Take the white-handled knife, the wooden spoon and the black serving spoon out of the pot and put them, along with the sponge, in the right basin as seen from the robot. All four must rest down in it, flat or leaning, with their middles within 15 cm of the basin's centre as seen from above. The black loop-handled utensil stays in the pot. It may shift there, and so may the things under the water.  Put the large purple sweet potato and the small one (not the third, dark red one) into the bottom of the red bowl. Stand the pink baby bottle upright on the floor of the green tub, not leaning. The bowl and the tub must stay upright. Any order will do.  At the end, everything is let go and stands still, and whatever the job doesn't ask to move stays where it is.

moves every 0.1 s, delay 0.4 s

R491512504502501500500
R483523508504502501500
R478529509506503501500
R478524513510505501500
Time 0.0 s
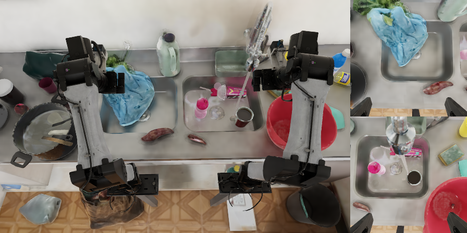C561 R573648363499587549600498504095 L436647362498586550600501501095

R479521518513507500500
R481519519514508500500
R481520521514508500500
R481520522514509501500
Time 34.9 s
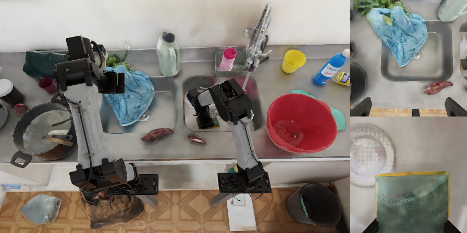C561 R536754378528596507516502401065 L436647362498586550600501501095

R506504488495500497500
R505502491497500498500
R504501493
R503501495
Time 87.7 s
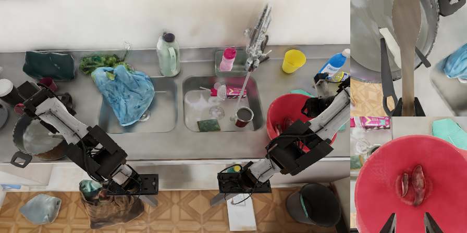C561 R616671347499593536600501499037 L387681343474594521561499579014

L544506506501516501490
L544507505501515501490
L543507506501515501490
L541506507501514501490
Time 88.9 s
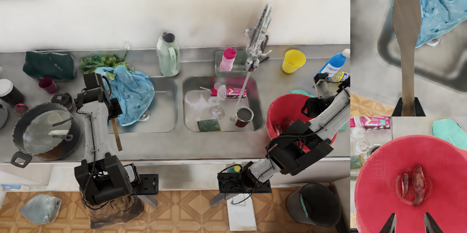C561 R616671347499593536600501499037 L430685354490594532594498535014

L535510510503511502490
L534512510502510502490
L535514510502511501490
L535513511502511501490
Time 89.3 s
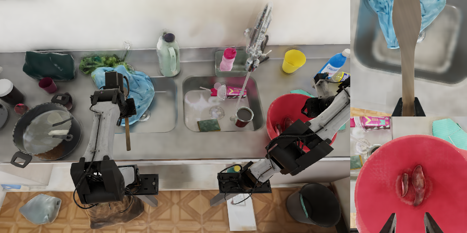C561 R616671347499593536600501499037 L444687357496594534598498519014

L535512510503511501490
L536512511503511501490
L537511512504512501490
L536511513504512501490
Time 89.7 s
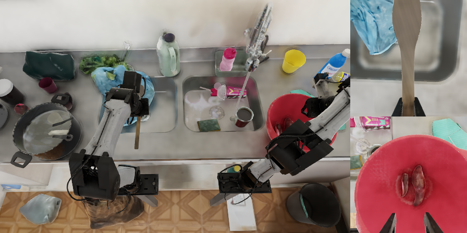C561 R616671347499593536600501499037 L457690360501594535600498503014

L537510514504512501490
L538507516505513501490
L539504517506513500490
L540502519507514499490
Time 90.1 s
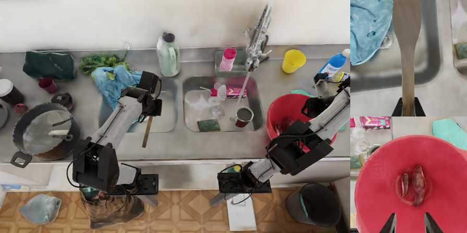C561 R616671347499593536600501499037 L471694363507594535599498487014

L541502519506515499490
L541503518506515499490
L543504517505516499490
L544505515505517498490
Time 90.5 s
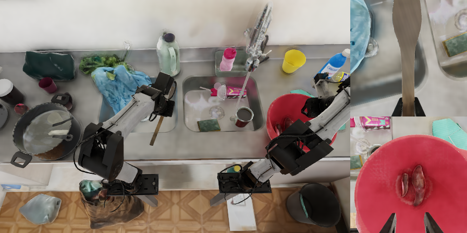C561 R616671347499593536600501499037 L483698365511594533596498473014

L544505515505517498490
L544506515505518498490
L545506515505518498490
L544506515505518497490
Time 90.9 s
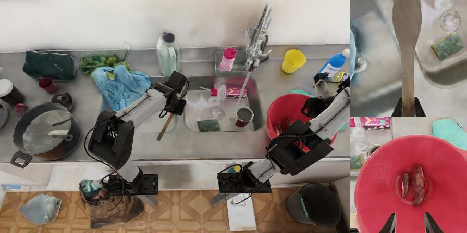C561 R616671347499593536600501499037 L495701370515593533591499459014

L545507515504518497490
L545509515504519497490
L545509514504518497490
L545511513504519497490
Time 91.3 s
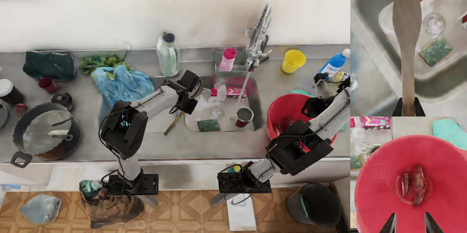C561 R616671347499593536600501499037 L508705374521593531583499444014

L545511513503520497490
L543511513503519497490
L543513513503520497490
L542516511503520497490
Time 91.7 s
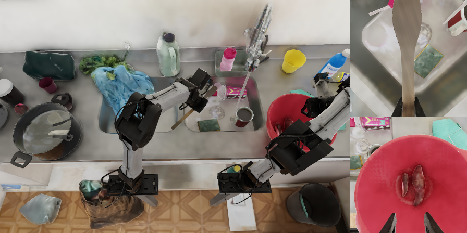C561 R616671347499593536600501499037 L523710378528592528571499430014

L541517511502520497490
L538521511502521498490
L537523512502522498490
L533524510501521498490
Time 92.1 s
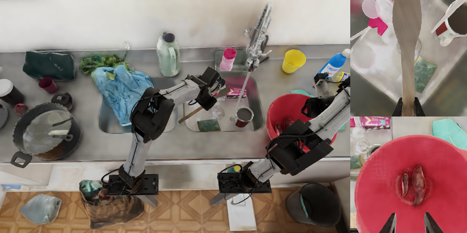C561 R616671347499593536600501499037 L536714384535591524558499419014

L525531509500521498490
L518536509500520498490
L513537509499519499490
L508540510499518498490
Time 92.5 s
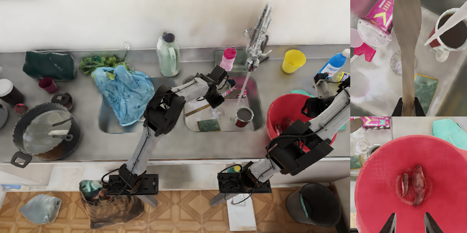C561 R616671347499593536600501499037 L548721390541589519542500409014

L501541514500516498490
L496540514500514498490
L496539513500512498490
L499535509500511497490
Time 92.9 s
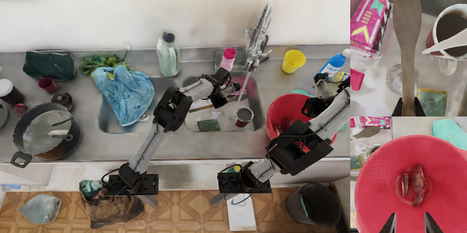C561 R616671347499593536600501499037 L554731392544589512528499404014

L501530505499510497490
L501524503499509497490
L500516502499507498490
L498514500499505498490
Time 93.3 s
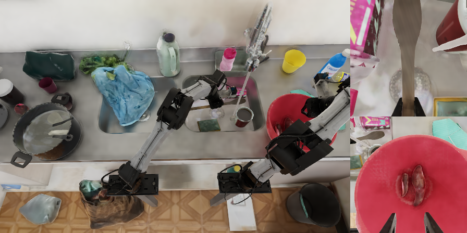C561 R616671347499593536600501499037 L553744398546589507517499401014

L498513500499503499490
L499514499
L499515500
L498515499
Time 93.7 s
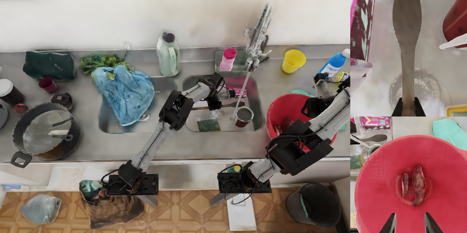C561 R616671347499593536600501499037 L554751399547588504510499401014

L499514501
L500513501500502497490
L500511501
L500509501
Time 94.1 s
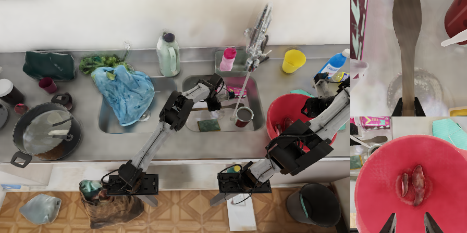C561 R616671347499593536600501499037 L553754399547588503509499400014

L499507500
L498507500
L498507500
L498507500
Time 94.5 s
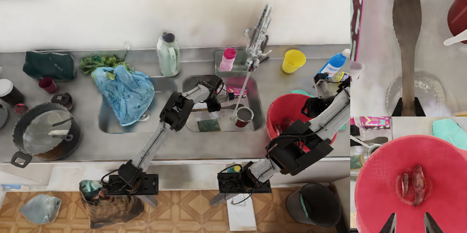C561 R616671347499593536600501499037 L553756399547588504509499400014

L497507499
L498506499
L499503498
L500502498
